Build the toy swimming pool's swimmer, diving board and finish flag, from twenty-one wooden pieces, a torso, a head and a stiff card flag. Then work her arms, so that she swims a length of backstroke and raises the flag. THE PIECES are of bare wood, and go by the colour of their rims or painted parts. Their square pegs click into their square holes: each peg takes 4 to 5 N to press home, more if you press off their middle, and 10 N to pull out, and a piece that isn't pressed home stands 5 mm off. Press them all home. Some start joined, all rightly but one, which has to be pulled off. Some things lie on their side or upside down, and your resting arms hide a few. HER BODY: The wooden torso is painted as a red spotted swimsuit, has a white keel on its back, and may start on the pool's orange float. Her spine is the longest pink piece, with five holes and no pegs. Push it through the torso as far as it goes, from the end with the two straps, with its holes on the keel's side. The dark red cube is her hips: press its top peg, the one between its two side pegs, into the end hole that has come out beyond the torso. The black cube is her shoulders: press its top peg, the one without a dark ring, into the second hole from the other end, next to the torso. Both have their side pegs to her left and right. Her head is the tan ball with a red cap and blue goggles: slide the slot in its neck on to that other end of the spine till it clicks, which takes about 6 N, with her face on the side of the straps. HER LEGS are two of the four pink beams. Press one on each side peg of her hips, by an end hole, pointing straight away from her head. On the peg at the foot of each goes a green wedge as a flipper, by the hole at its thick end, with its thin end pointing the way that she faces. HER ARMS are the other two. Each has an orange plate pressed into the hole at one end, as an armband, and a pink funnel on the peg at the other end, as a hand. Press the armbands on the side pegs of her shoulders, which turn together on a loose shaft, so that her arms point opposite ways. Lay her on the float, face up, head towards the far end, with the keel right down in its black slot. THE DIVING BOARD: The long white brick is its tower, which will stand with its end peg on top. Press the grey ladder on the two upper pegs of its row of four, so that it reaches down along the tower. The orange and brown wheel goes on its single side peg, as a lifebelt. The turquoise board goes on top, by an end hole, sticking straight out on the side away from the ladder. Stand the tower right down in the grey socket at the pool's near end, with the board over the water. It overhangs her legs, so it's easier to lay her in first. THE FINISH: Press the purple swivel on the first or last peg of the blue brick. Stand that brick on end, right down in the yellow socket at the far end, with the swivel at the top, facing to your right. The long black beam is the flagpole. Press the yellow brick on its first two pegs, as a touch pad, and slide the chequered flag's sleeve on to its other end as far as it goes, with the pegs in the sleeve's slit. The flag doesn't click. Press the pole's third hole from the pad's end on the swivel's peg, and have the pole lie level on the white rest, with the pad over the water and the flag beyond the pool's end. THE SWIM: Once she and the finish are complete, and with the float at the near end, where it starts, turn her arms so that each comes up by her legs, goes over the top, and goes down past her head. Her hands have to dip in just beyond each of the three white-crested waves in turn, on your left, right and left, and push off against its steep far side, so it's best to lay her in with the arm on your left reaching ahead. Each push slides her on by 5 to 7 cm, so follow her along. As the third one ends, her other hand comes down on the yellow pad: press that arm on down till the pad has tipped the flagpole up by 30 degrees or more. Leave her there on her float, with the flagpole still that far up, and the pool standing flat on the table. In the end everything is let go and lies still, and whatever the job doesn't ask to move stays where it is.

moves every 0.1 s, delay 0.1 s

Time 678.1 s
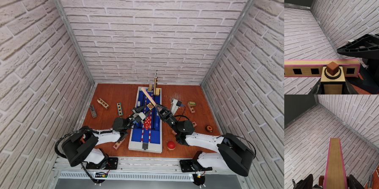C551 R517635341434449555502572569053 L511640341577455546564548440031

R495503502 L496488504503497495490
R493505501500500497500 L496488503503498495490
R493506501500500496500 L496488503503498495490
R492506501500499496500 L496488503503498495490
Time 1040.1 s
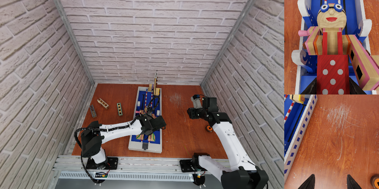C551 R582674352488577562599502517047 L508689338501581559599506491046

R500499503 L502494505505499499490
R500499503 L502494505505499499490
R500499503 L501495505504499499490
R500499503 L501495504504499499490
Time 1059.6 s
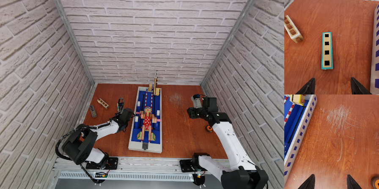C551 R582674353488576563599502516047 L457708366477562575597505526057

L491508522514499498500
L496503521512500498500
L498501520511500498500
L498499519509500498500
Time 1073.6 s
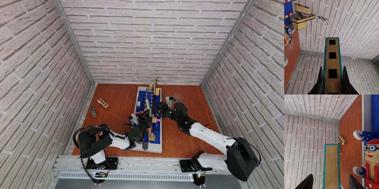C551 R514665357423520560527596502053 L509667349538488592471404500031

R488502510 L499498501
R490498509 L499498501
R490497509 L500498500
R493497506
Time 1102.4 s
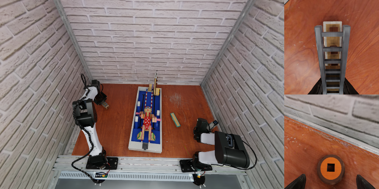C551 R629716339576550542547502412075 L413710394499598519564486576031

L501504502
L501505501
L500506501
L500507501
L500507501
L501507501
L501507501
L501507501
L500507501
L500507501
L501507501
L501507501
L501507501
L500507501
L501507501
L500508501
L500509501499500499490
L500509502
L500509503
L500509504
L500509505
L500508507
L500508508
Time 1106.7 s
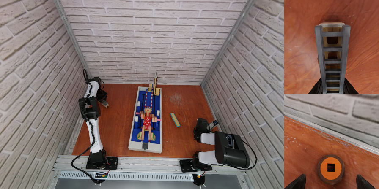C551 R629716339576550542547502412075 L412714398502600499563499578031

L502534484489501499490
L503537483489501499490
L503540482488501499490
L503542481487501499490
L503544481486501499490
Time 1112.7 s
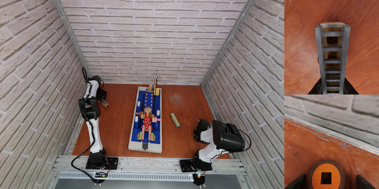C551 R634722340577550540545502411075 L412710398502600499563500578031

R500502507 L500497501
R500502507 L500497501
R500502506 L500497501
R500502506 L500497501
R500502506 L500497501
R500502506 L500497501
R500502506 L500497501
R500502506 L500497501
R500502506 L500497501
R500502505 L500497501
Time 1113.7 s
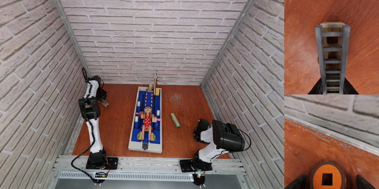C551 R634722340577550540546502411075 L412710398502600499563500578031

R500501504 L500497500
R500500502 L500498500
L500498500
L500498500
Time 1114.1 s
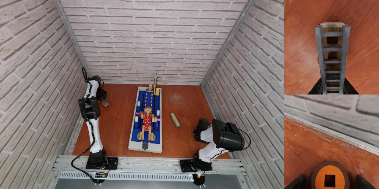C551 R634722341576550541547502412075 L412710398502600499563500578031

L500498500
L500498500
L500498500
L500498500
L500498500
L500498500
L500498500
R500500500500501500460
R500500500500501500460
R500501500500501500460
R499501499499501500460
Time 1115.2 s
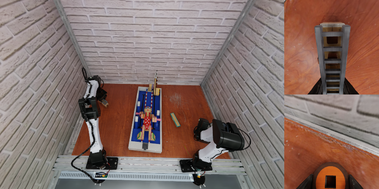C551 R634722342576550542547503412051 L412710399502600499563499578031

R499502498499501500460
R499501498499501500460
R500502497
R500502497
R500502497
R499502498
R499502498
R500502497
R501502496
R500502496
R500502497
R499502497
R500502497
R500502497
R500502496
R500502497
R500502497
R500502497
R500502497
R500502497
R500502497
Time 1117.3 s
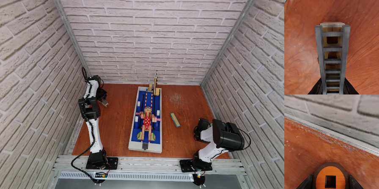C551 R634722342576550541547502412051 L412709399502600500563499578031

R501501497
R501501498
R501500498
R500500498
R500500498
R501500498
R501500498 L505484502501503499490
R500501498 L510467504503506498490
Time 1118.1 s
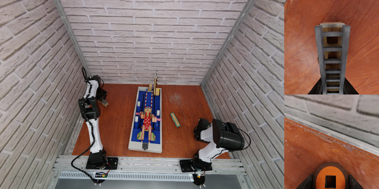C551 R634722342576550541546502411051 L412709398502600500563499578031

R500500498 L527450510508516495490
R500500498 L542446513512525492490
R501500498 L556453509512532490490
R501500498 L562454507514536489490
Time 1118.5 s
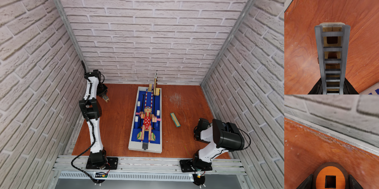C551 R634722342576550541546502411051 L421694403506599511575489565031

R500500498 L562453506517537489490
L560451507520538489490
R500492498 L559453505523538490490
R501484498 L560458505524538490490
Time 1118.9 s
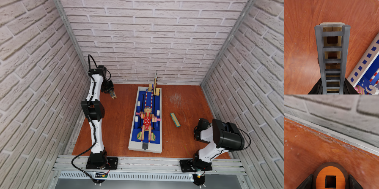C551 R634722342576550541546502411051 L439680403520596520591474532031

R497473502500498500490 L560463502525538491490
R495466507501496501490 L560463504527538491490
R478474523500486505490 L559465501529538491490
R462487537498475510490 L558465499530538490490
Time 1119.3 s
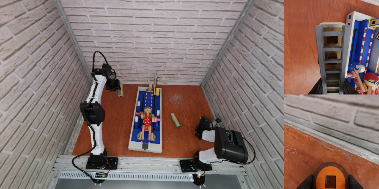C551 R634711344576548544547506412051 L457672399535589527593465494031

R444497546497466513490 L557466495532538490490
R435497548498461514490 L557465493533538490490
R427490546500459514490 L556466488534538490490
R423483544502458514490 L555466486535537490490
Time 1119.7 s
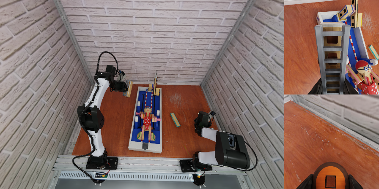C551 R618710359551557564572513432051 L472666392552580531582464455031

R418478538503457514490 L553469481536537489490
R415476531503456514490 L551470478537536489490
R412472522503456514490 L549472474538536488490
R411469515504456514490 L547472472538536488490
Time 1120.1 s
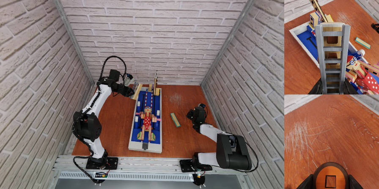C551 R595704370514560579590525465051 L486663381567568530560475424031

R410464506505456514490 L544474468539536487490
R410462499505455514490 L542476465540535487490
R411459490505455513490 L538480460540535486490
R413456483506455513490 L536482457540534485490
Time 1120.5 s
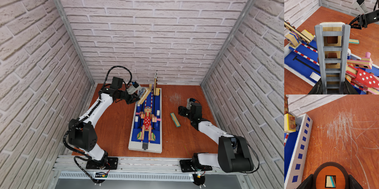C551 R570696373475557578592538502051 L496662367580554524532495405031

R416453474506455514490 L532484454541534484490
R419451467507456514490 L529487451541533484490
R424448459507456515490 L524491448542533483490
R427446452507455515490 L521495446542533482490
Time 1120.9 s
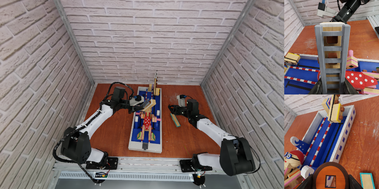C551 R547684367439549563579548538051 L503665350591540513504522403031

R434444445507455515490 L516501445541532481490
R439443439507455516490 L514504445540531481490
R448444434507456516490 L510505452537527482490
R455445432506458516490 L507504458534524482490
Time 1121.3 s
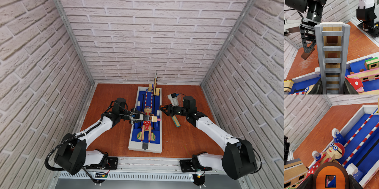C551 R528670353414536536551555567051 L506673332596527498484550415031

R466450437506463514490 L505498471528519484490
R474455442505467513490 L504494480523515487490
R483466452504474511490 L504488488518511489490
R489475460504480509490 L503489491513509491490
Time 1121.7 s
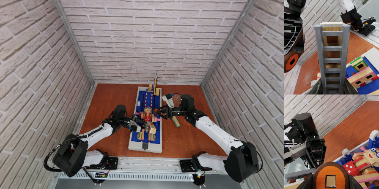C551 R518660340404526510523557579050 L506676325598519491480567428031

R493482467504484507490 L503492493509508493490
R495485471504487506490 L502492494508508494490
R496490474503490505490 L503491496506507495490
R496495475503491505490 L503490498505507496490
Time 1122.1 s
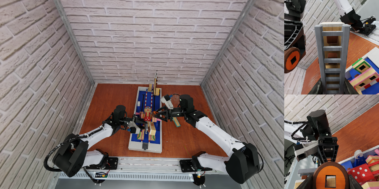C551 R516657334403522502514557581051 L506675324598516489481571433031

R497498478502493504490 L504489501504506496490
R498499481502494504490 L504487502503506496490
R498497484502495504490 L504487503502505496490
R498496485503495504490 L504489504502505497490
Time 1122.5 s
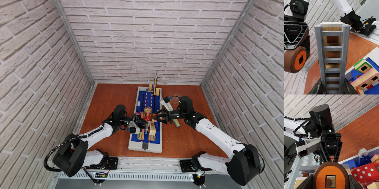C551 R516659331402522499512557581050 L507673324598515488481573435031

R498495486503495504490 L503492503501505497490
R499494488503496503490 L503493502501505498490
R500494489503496503490 L503494501501505498490
R500493489503496503490 L503494500501505498490
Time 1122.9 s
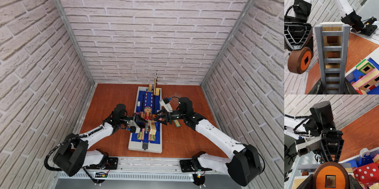C551 R515659331402521499511557581050 L507672325598515488480573435031

R500494489503496503490 L502494501501505497490
R500494490503496503490 L502495501501505497490
R500494490503496503490 L502495501501505497490
R500494490503496503490 L503494500501505497490
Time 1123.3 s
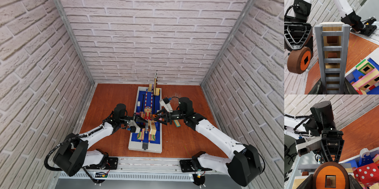C551 R515659330402521499511557581050 L507672325598516487480573435031

R500494490502496503490 L503494500501504497490
R500494490502496503490 L503494500501504497490
R500495490502496503490 L502494501502504497490
R499496490502496503490 L502494501502504497490
R499496491502496503490 L502494501502504497490
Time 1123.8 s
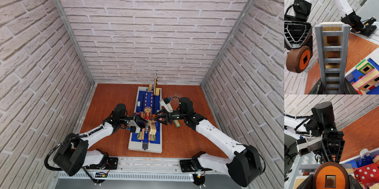C551 R515659330402521499511556582050 L507672325598515487480573434031

R500495491502496502490 L502494501502504497490
R500495491501496502490 L502494501502504497490
R500495491501496502490 L502494501502504497490
R500495491501496502490 L502494501502504498490
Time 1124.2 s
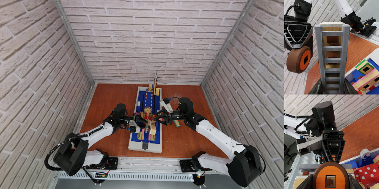C551 R515659330402521499511556582050 L507672325598515486480573435031

R500495491501496502490 L502494500502503498490
R500495491501496502490 L501496500
R500496492501497502490
R500498494
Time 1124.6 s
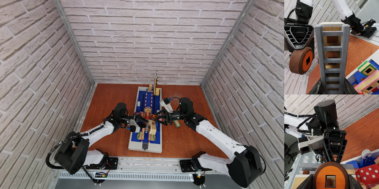C551 R515657329402520497508555583050 L508671325598514484479574436031

R500500497
R500502499
R500502499
R500502500
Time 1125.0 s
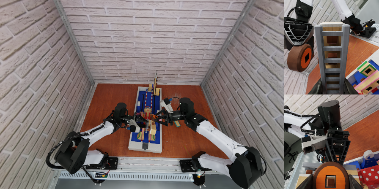C551 R515657328402519496507555583050 L508671325598513484479574436031

R500502500
R500502500
R500502500
R500502500
R500502500
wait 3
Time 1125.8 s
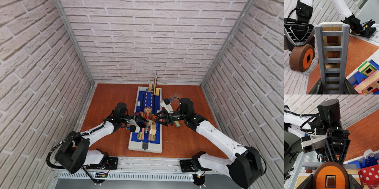C551 R515657328402519496507556583050 L508671325598513484479574436031

hold
R500501498502499499490
R501502495504498498490
R500505493503498498490
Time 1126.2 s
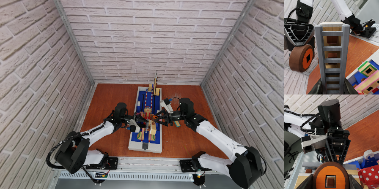C551 R515658328402519496507554584050 L508671325598513484479574437031

R500506492
R499507492
R500506495
R500504498
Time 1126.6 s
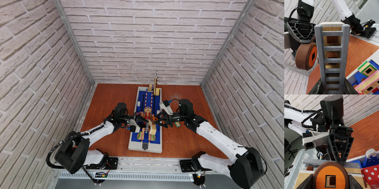C551 R515659325402520493505554584050 L508671325598513484479574437031

hold
hold
hold
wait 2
R500501502
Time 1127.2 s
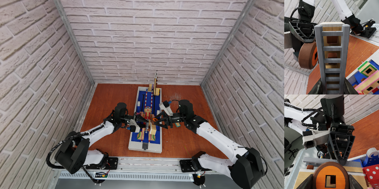C551 R515659325402520494506553584050 L508671325598513484479574437031

R500501502
hold
hold
hold
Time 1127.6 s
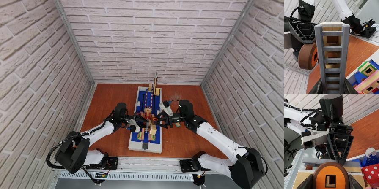C551 R515660325402521495507553585050 L508671325598513484479574437031

hold
R500502498
R500504497 L500499500
R499507495498500500490 L500498502501499500490
R499507495498499500490 L500496503
R499507495497499499490 L500495504502498499490
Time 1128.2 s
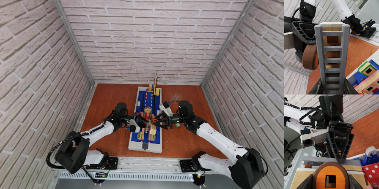C551 R515661324402521495507552585050 L508671325598513483479574437031

R499508493495498498490 L501494505503498499490
R499509493494498498490 L501493506503498499490
R499510492494498498490 L501493506503498498490
R499510492494498498490 L501493506503498498490
R499509493493498498490 L501493506503498499490
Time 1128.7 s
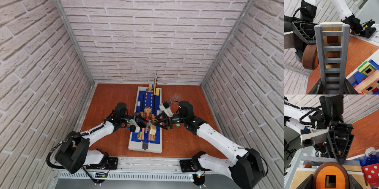C551 R515661324402521495507551586050 L508671325598513483479574436031

R499509494493498498490 L501493506503497499490
R498509495494498498490 L501493505503497499490
R497509496494499498490 L501493504503498499490
R496510498494499498490 L501493503503498498490
R496511500494500498490 L501492502504499498490
R496513502494500497490 L501491501504500498490
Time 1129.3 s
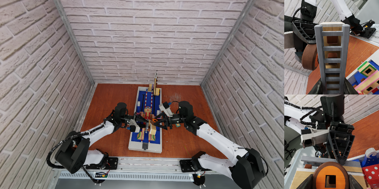C551 R515661324402520495506550586050 L508671325598513483479574437031

R496515503494501497490 L502491499504501498490
R497516504494502496490 L502490497504502497490
R498515504494502496490 L502489496504502497490
R498514504494502496490 L502488496504503497490
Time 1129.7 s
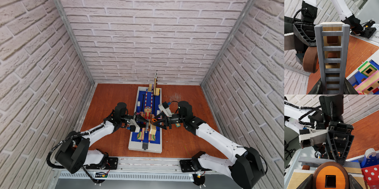C551 R514661325402520495507551586050 L508671325598513483479575437031

R498515504494502496490 L501488496504502497490
R498515503494502496490 L501488497505502496490
R498515502491499494490 L501488497505502497490
R498516501488497493490 L501488498505502497490
R498516500485495491490 L501488498505501497490
R499515498483493490490 L502488498505501497490
R500514496483491490490 L503488498505501497490
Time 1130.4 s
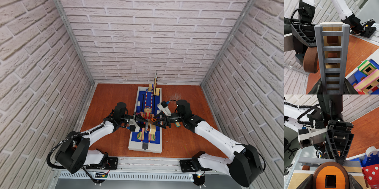C551 R513662325403524491506556583050 L507671325598513484479574436031

R500513494483490490490 L503489499505501497490
R501511493486492492490 L502489501505500497490
R503509491489495495490 L502490502505499498490
R503511488489496496490 L502489506505497498490
